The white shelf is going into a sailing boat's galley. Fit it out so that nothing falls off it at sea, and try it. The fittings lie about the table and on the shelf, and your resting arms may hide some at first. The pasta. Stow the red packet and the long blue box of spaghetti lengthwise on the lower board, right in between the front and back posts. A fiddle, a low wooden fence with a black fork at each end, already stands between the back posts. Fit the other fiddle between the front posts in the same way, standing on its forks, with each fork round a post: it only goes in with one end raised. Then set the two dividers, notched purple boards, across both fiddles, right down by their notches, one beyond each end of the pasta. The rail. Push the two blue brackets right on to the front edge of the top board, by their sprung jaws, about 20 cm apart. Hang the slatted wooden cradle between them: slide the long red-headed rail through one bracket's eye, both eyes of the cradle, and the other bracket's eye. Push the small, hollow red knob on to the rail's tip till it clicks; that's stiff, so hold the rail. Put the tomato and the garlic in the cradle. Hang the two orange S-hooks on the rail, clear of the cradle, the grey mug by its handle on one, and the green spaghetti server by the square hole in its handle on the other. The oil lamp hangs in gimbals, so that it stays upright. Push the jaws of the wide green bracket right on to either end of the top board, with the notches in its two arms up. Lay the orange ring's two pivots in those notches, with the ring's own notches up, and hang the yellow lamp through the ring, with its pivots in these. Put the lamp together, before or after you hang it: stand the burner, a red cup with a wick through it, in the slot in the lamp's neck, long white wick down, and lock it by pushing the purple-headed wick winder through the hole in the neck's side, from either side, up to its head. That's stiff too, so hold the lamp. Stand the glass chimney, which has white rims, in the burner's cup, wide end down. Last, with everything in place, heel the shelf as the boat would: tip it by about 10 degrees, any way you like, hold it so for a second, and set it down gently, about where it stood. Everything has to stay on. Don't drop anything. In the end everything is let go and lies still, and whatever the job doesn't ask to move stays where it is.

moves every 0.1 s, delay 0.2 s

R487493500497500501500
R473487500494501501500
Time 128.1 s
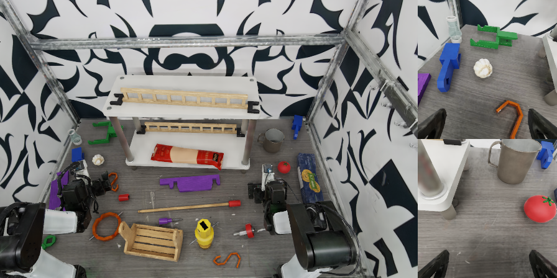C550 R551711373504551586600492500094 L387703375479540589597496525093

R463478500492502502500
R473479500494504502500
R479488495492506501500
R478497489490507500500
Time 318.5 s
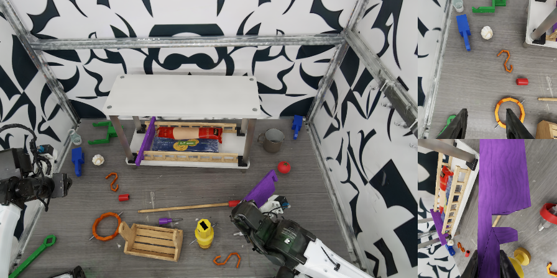C550 R521676329481566573540573444024 L385667346493582557599501510045

R471479500516486519490
R471477500517486519490
R471477500517485519490
R471476500518485520490
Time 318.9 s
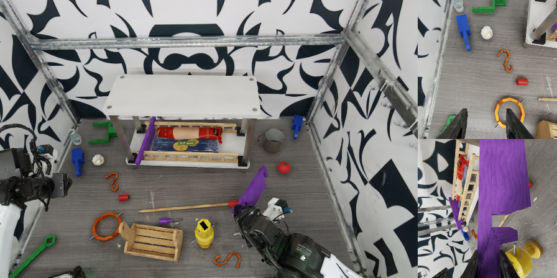C550 R519673327466553578534584458024 L385667346493582557599501510045

R473473501519484521490
R474471501520484521490
R476469501520484521490
R476466500521483521490
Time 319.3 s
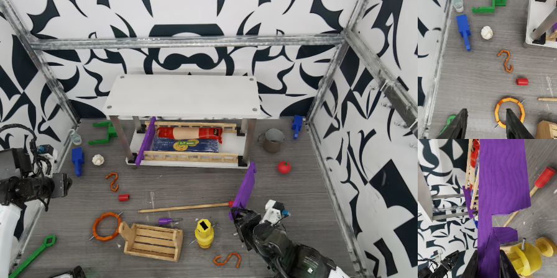C550 R516673326452539579526592471024 L385667346493582557599501510045

R477465499522483522490
R478464498524483522490
R484466509521482519490
R490466519519482515490
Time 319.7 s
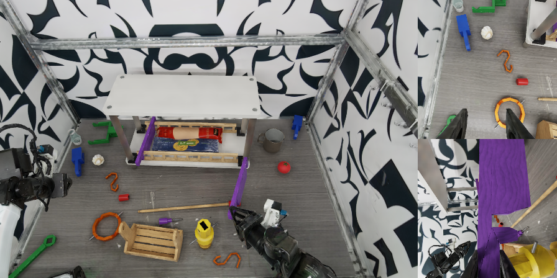C550 R514673327441523577514597482024 L385667346493582557599501510045

R493464521518482512490
R485465512518478509490
R480463503520476507490
R483463502521480506490
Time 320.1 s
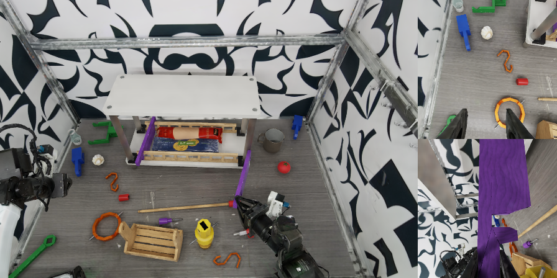C550 R518675337439518577506598481024 L385667346493582557599501510045

R488465503521484504490
R490467501520486503490
R491470501519488502490
R492471502519489502490
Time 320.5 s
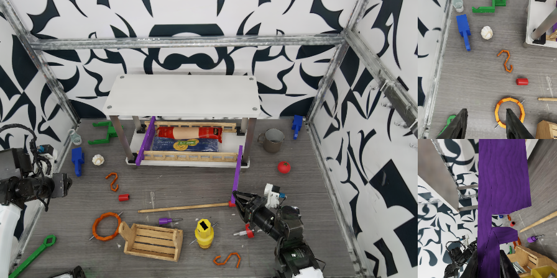C550 R517674340431514571503599483024 L385667346493582557599501510045

R493472503519490501490
R495472504519491501490
R494471501519491501490
R493470498519492501490
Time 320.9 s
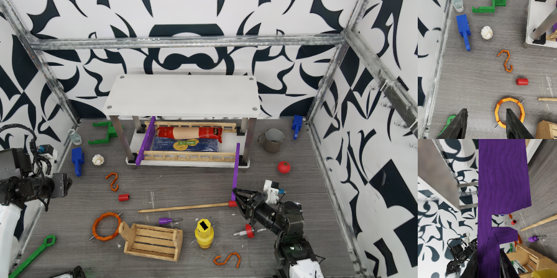C550 R517674343428513569503599484024 L385667346493582557599501510045

R492471496518492500490
R493471495518493500490
R494472496517494500490
R494473497517494500490
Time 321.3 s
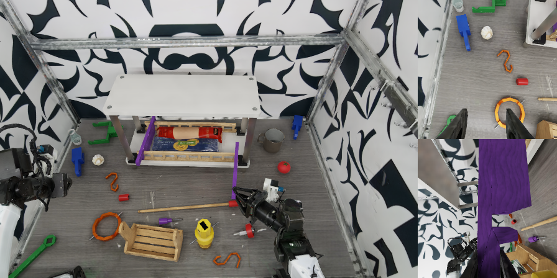C550 R517674343427513567503599484024 L385667346493582557599501510045

R494473497517495500490
R494474497516495500490
R495474497516495500490
R495474497516495500490
R495475498516495500490
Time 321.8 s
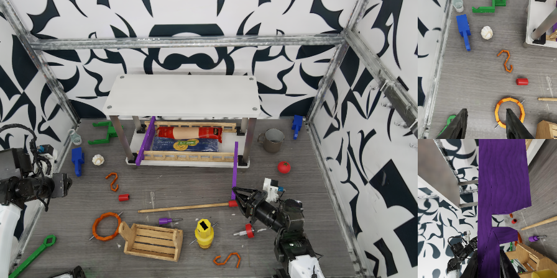C550 R517674343427512567502599485024 L385667346493582557599501510045

R495475498516495500490
R495475498516495500490
R495475498516495500490
R495475498516495500490
R495476498515495500490
R496478498514497500490
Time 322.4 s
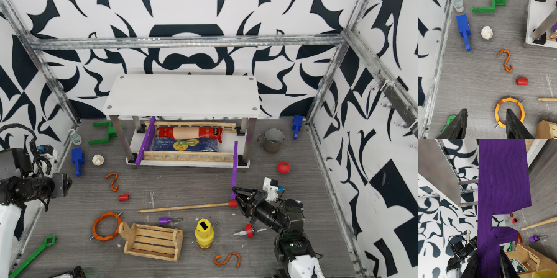C550 R516673343426511566503599487024 L385667346493582557599501510045

R498480499512498501490
R499482500510499501490
R498483500509499501490
R499484500509499501490
